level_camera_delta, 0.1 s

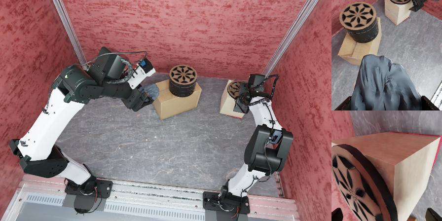R 402 744 590, 15 77 62, -19 64 -75, 95. L -59 506 411, 59 69 41, 57 -1 -82, 74. Camera 904, 2 83 56, 100 -3 0

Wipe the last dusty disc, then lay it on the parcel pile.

R498503500499500501501 L500500500500500500459
